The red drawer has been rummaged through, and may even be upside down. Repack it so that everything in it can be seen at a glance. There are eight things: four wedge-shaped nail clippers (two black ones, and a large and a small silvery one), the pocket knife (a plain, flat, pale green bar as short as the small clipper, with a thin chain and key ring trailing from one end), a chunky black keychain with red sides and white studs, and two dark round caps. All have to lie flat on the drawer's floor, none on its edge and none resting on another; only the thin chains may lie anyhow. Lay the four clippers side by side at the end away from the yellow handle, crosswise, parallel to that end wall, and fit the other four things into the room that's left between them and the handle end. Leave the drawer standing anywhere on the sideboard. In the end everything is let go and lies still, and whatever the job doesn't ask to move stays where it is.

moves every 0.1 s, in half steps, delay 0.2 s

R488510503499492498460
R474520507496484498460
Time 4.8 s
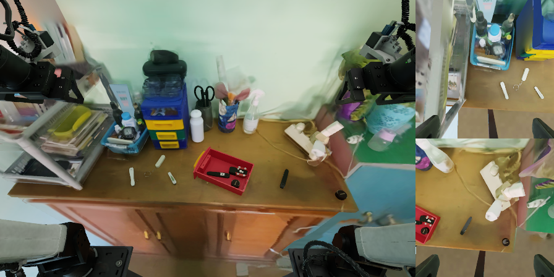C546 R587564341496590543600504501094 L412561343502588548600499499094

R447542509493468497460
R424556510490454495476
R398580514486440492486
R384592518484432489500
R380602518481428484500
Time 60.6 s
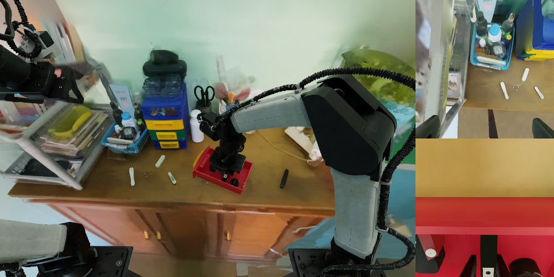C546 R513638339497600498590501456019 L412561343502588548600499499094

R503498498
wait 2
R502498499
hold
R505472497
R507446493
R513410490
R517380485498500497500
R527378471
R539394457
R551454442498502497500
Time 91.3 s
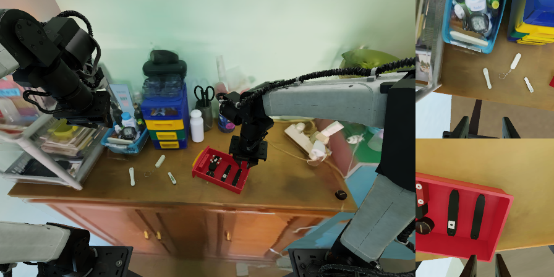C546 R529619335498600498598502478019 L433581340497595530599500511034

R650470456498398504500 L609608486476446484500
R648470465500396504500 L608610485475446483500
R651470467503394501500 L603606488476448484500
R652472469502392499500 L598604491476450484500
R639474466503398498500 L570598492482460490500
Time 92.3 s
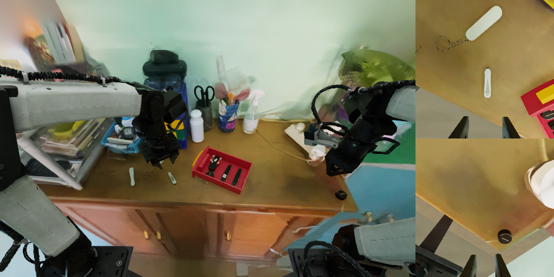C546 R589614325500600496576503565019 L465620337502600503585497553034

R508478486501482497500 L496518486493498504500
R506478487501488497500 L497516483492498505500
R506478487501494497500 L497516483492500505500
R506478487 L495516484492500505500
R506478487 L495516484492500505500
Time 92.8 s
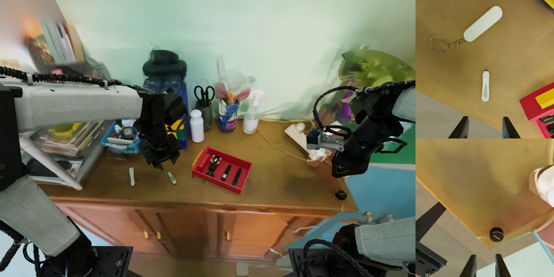C546 R591614324500600496564503577019 L465621338502600504584496554034

R506478487 L495516484492500505500
R506478487 L495516484492500505500
R505478490 L495516484492500505500
R504482495 L495514484493500504500
R503488501 L496508486495500503500
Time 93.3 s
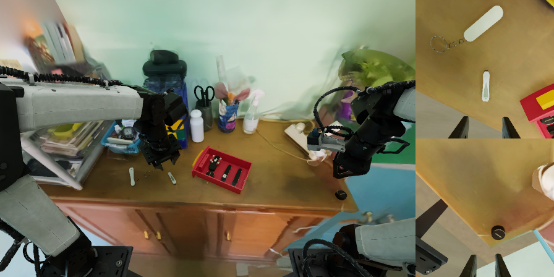C546 R592613322500600495564504577019 L465621337502600503584497554034

R504492502 L495504489
R502494503 L496502493
R503494505 L496502493
R503494505 L496502493
R503494505 L496502493
R503494505 L496502493
R503494505 L497500495
R502494503 L498500497
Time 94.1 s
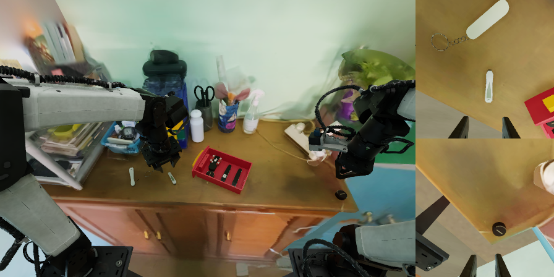C546 R592612322501600495563503577019 L465623336501600502584498554034

R502496503 L498500497
L498500497
L498500497
L498498497
L498498497
L498498497
L498498497
L498498497
L498498497
L507512503500500500500
L512526509503500498500
L516550511
L517570516505500497500
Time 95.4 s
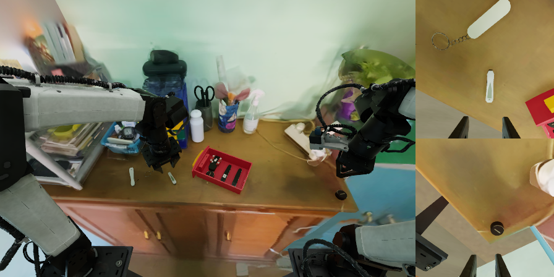C546 R592611322501600496563502577019 L465623336501600501584499554034

L514570515505500497500
L512562516507500496500
L511540514507500496500
L511526514507500496500
L511514514507500496500
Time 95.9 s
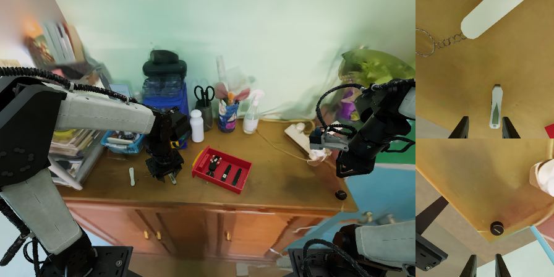C546 R592611322501600496563502577019 L465635334498600498584502554034

L511508514507500496500
L510506513505500497500
L509506511
L507506512
L507506512
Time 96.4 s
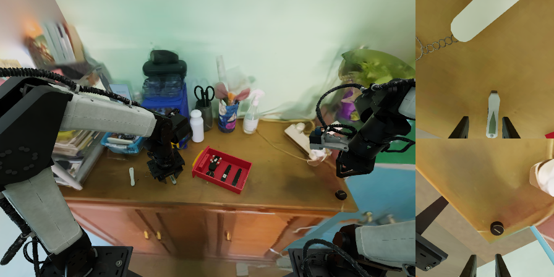C546 R592611322501600496563502577019 L465637335499600499584501554034

L507504512
L507504512
L507504512
L507504512
L507504512
L507504512
L506502510
L504502507
L503500505
hold
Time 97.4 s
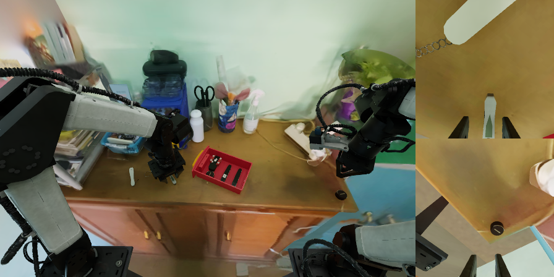C546 R592611322501600496563502577019 L466638336500600500584500554034

hold
hold
L501500502500500500473
L501500502500500500473
L501500502500500500488
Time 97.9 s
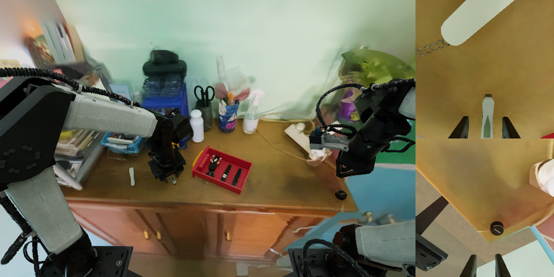C546 R592611322501600496563502577019 L466638336500600501584499554027

hold
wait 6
L501476502502500499495
L502452503503500498506
L498418497500506500500
L489388486497512502500
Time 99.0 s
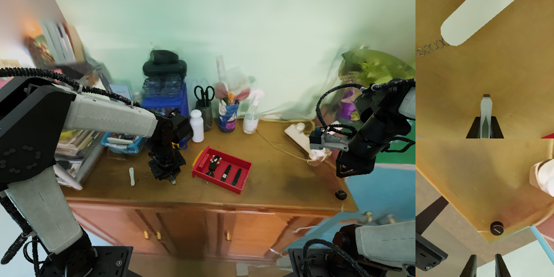C546 R592611322501600496563502577019 L466638336500600501584499554010

L499362468497536502500
L508352453495558503500
L555398426492580505500
L593448407491590508500
L610484434490594511500
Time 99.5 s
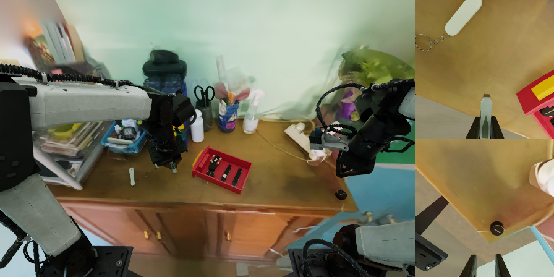C546 R592611322501600496563502577019 L471619336502600503592497540010

L608500480489590512500
L605500552494586506500
L601496595498584501500
L577508582502570499500
L544528560503552501500
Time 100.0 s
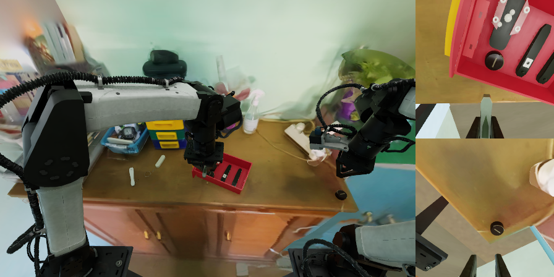C546 R592611322501600496563502577019 L500617334501600500599499484010

L498534520497532507500
L486526508497518507500
L486508508499510503500
L487500510501506502500
L489500509
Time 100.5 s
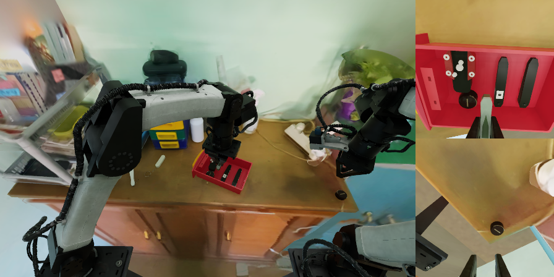C546 R592611322501600496563502577019 L509624342501600499591499459010

L489500509
L489500509
L487500510
L489500509
L488500507
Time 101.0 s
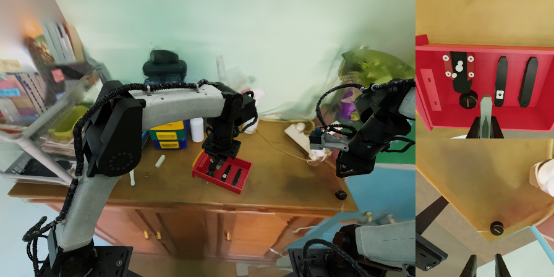C546 R592611322501600496563502577019 L509624342501600499591499458010

L490500506
L492500505
L492500505
L492500505
L492500505
L492500505
L492500505
L493500504
L494500501
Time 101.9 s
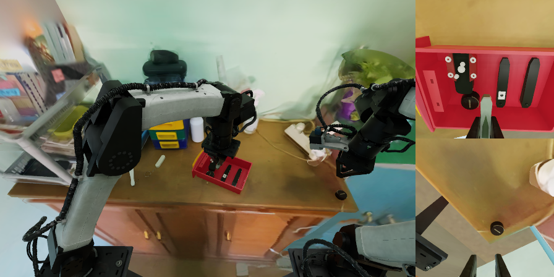C546 R592611322501600496563502577019 L509624343501600499591499458010

L496500500
hold
hold
hold
hold
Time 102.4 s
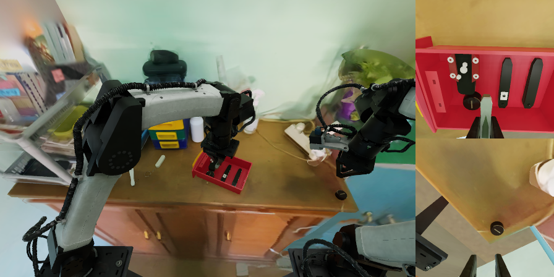C546 R592611322501600496563502577019 L508624343501600499590499457010

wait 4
L500496500
L505504504501500497500
L510510508502500496500
L515524512504500495500
L517540513504500495500
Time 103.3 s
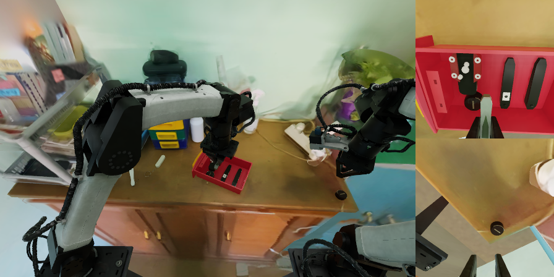C546 R592611322501600496563502577019 L508624343500600499590500457010

L512556509
L510566505
L513566494498500501500
L519558486
L527532479497498502500
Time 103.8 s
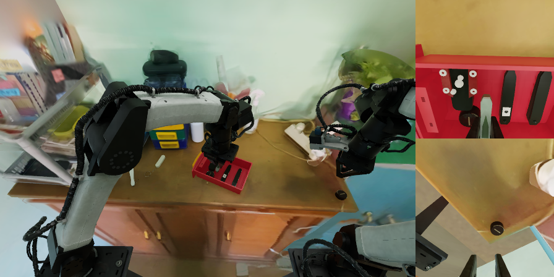C546 R592611322501600496563502577019 L509631344502600501590499457010

L529512470496498505500
L538506467496498505500
L542500469
L539500471496498505500
L533504470494496506500
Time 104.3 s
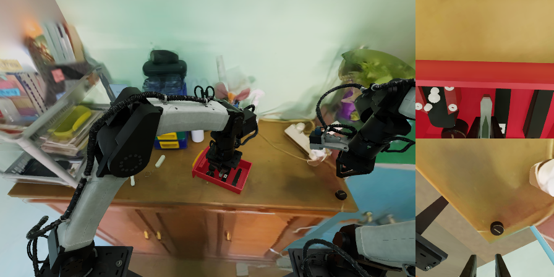C546 R592611322501600496563502577019 L513635342501600501590499457010

L529506470494496506500
L526506470494496506500
L523504472494496506500
L518504477496498505500
L511510488497498502500
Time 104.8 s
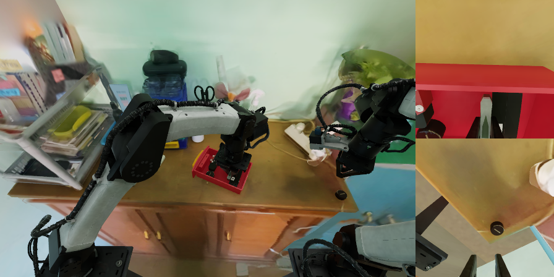C546 R592611322501600496563502577019 L519635339501600501590499457010

L504516500498500501500
L504516500
L504516500
L507516496
L507516496
L507516496
L508516497
L507514496
L507514496
L508514497
L508514497
L508514497
L508514497
L508514497
L508512497
L504512500
L502512499
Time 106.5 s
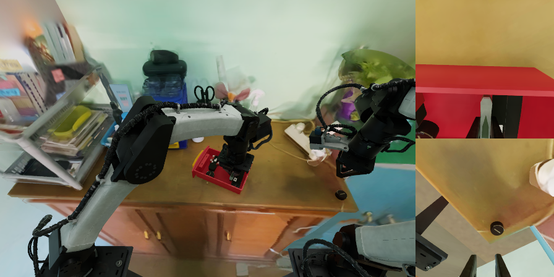C546 R592611322501600496563502577019 L521636339501600501590499457010

L501512497
L501512497
L501512497
L501512497
L501512497
L501512497
L501512497
L499512498
L498512497
L498512497
L498512497
L498512497
L498512497
L498512497
L497516495
L497520495
L497520495
L497520495
L497520495
L497520495
L497520495
L497520495
L497520495
L497520495
L497520495
L497520495
L497520495
L497520495
L497520495
L498508497498498501514
L499494498498498501509
L501496497
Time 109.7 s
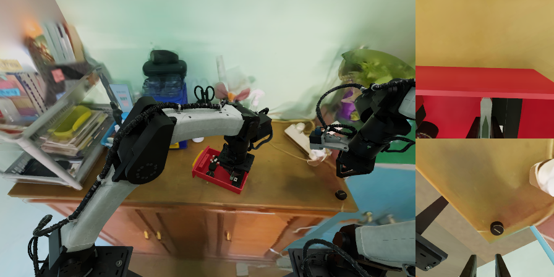C546 R592611322501600496563502577019 L521636339501600501590500457012

L504496495
L504496495
L504496495
L504496495
L503496493
L503496493
L503496493
L503496493
L503496493
L501496494
L501496494
L501496494
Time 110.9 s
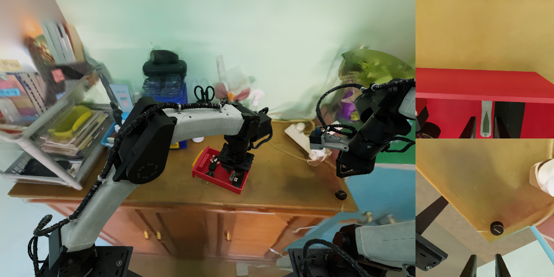C546 R592611322501600496563502577019 L521636340501600501591500458019

L502466492
L501436490498500497500
L498402489503496498500
L491378489510492501500
L469372500520478495500
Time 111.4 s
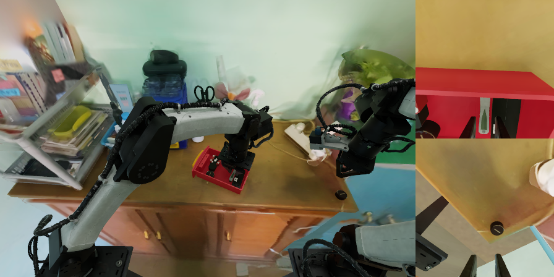C546 R592611322501600496563502577019 L522634340502600501591499459019

L447372514529466486500
L394392514533458484500
L366414520539454480500
L347440520539454483500
L348458524539454483500
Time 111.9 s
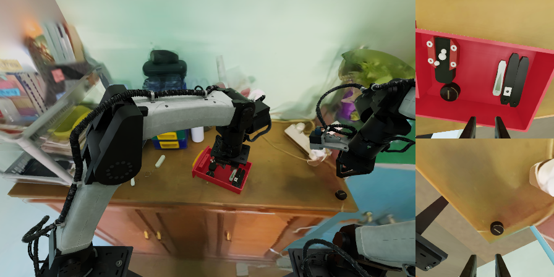C546 R592611322501600496563502577019 L512622336501600508596501472019

L355468520538456486500
L356470514538458488500
L356470514539458490500
L353472514538460493500
L346474511537460496500
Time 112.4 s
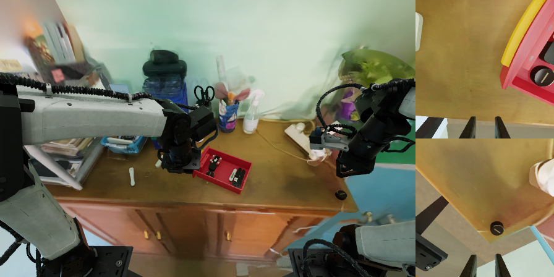C546 R592611322501600496563502577019 L477621332497598519600503499019

L344478507537462498500
L351480510537462498500
L359482512538464500500
L394500523532476502500
L424516533527488502500
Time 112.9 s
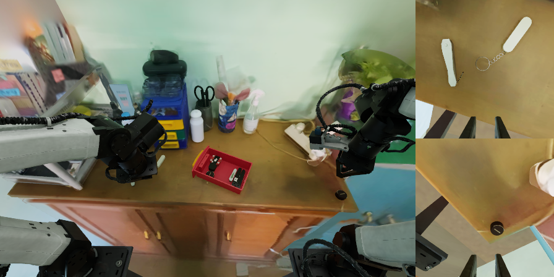C546 R592611322501600496563502577019 L446622330491595530596501528019

L456520532519498504500
L474516526515504505500
L489502524514506503500
L491494520514504503500
L493488516513502502500
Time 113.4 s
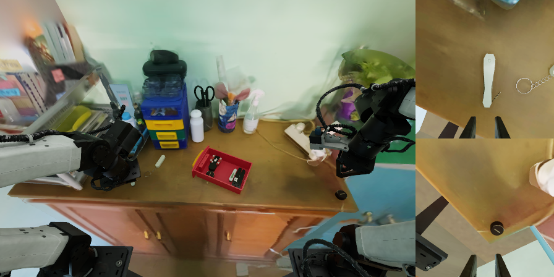C546 R592611322501600496563502577019 L434628331486593534593500537019

L491486512511502503500
L490488511511502503500
L490488511511502503500
L490488511511500503500
L491488508511500503500
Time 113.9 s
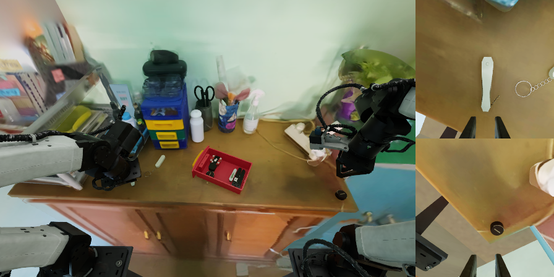C546 R592611322501600496563502577019 L434628332487593535593500536019

L491488508511500503500
L491488508511500503500
L489488509511500503500
L491488508511500503500
L492486510511500503500
L492484510511500503500
L492484510511500503500
L492484510511500503500
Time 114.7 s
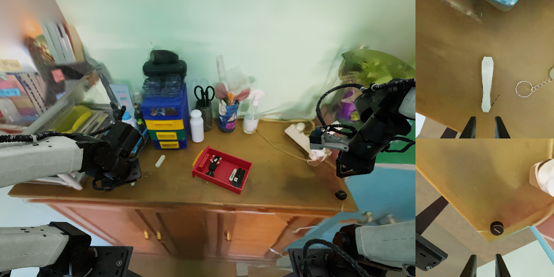C546 R592611322501600496563502577019 L434629332486593535593500536019

L492484510510500501500
L492484510510500501500
L492486510508500502500
L493490507508500502500
L493490507508500502500
L495490526514502500516
L497490544521502499516
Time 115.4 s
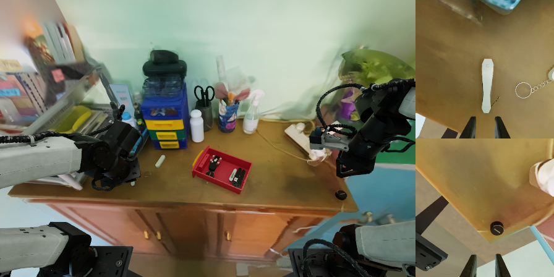C546 R592611322501600496563502577019 L433628332486592536593500536019

L493508556521502499509
L488528557514502500500
L487538543508502502500
L490532532506504501500
L496518524507504500500
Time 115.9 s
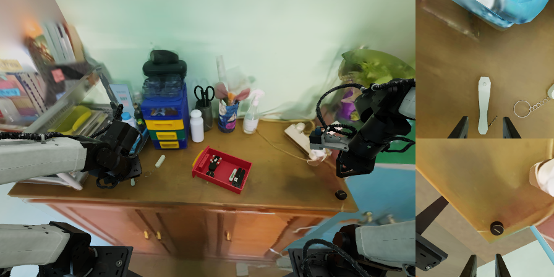C546 R592611322501600496563502577019 L432632338486590541593498536035

L498512515504504500500
L500510507502502499500
L500510500499500498500
L500506500
hold
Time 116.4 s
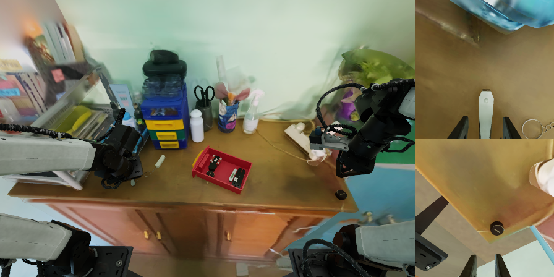C546 R592611322501600496563502577019 L430636340485590540594500535035

hold
hold
L500500500501500497473
L500500500501500497473
L502500499501500497487
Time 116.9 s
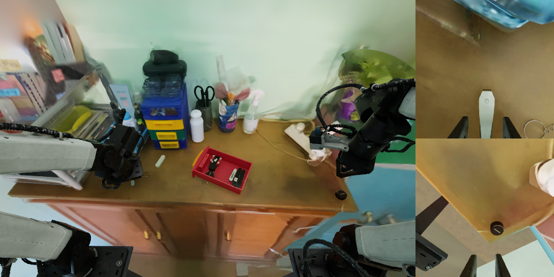C546 R592611322501600496563502577019 L430637340485590540594500535028

L503500501501500497495
L502500499501500497495
L502500499501500497495
L502500499501500497504
hold
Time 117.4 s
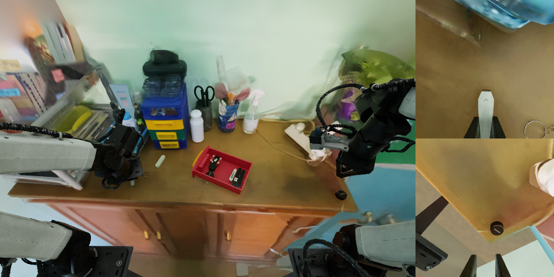C546 R592611322501600496563502577019 L430637340485590540593500535013

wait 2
L510480494502502496506
L517458489503502493500
L518426465498512497500
L515404441492520503500
L537390446494530509500
L555390456496534512500
L606426486497538511500
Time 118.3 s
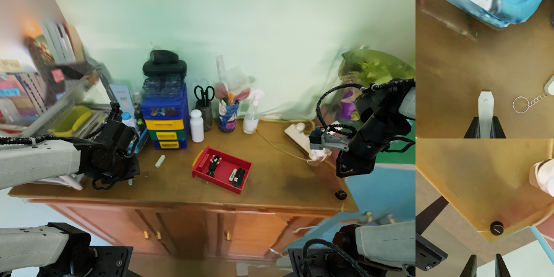C546 R592611322501600496563502577019 L433627336491590543595495531013

L641458511501538509500
L657482522500536507500
L660486526501532506500
L662476529504532500500
L672472530505536497500
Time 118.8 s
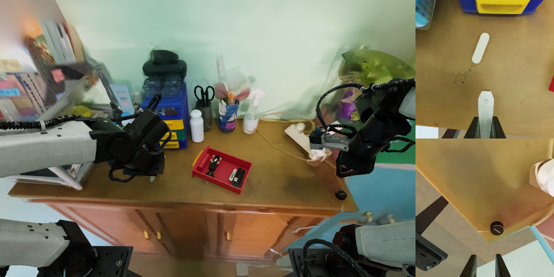C546 R592611322501600496563502577019 L459619334501591540600499499013

L668476527505536497500
L666480524502538499500
L668480525503540498500
L672478527505542497500
L635500520504536500500
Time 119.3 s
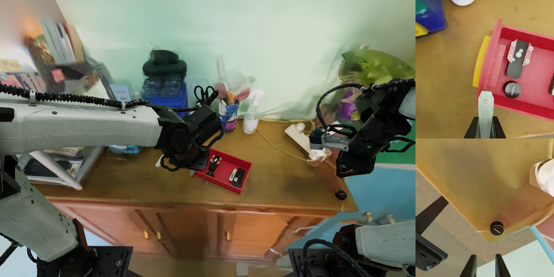C546 R592611322501600496563502577019 L492617339511592538597499476013

L596524511504528502500
L547536499501518506500
L527532498502510503500
L523510500504508500500
L521500499505506497500
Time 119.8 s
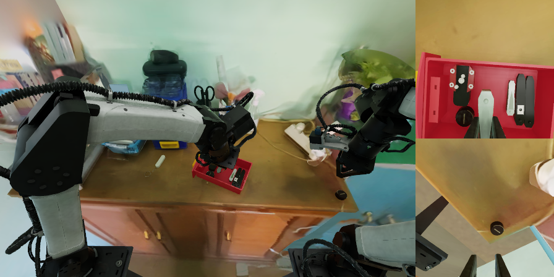C546 R592611322501600496563502577019 L511622343516592536592499461013

L517502497503506501500
L514502496
L513502494
L513502494
L513502494
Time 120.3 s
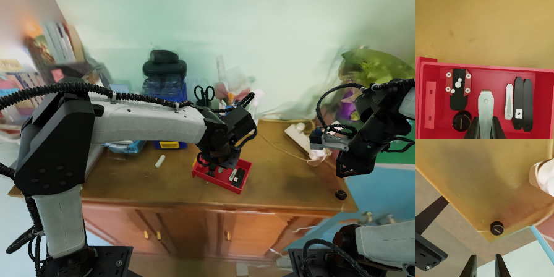C546 R592611322501600496563502577019 L513622343518591537591499460013

L513502494
L513502494
L514502496
L510500501
L508494505
L506490506
L507488507
L507488507
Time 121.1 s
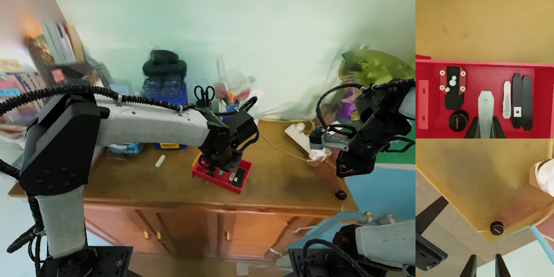C546 R592611322501600496563502577019 L513624342517592536591500457013

L507488507
L507488507
L507488507
L506490506
L502494503
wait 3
L504506507503498498500
L509512511
L509528522504494495500
L507544531503488493500
